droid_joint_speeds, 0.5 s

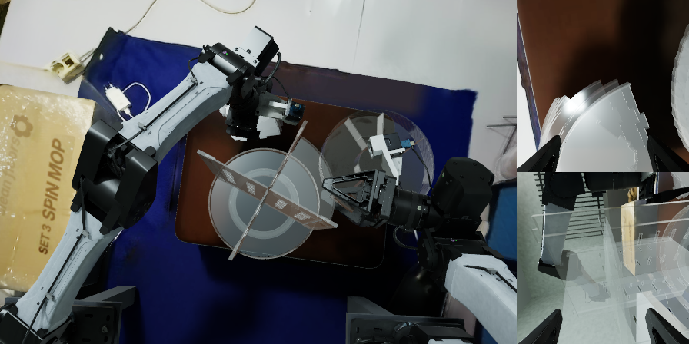R joints 0 84 20 27 -75 58, 250 -148 232, 21 97 -15, -11 -13 -99, 79. L joints -34 161 136 -59 14 67, 427 -25 31, -5 -26 -97, -98 21 0, 81. Camera 174 -38 835, 16 1 -99, 5 -100 0

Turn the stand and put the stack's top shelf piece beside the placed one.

[-0.01, -0.01, 0.00, -0.01, 0.00, -0.01, 0.17, 0.02, -0.20, -0.01, -0.21, 0.00, 0.02, 0.19]
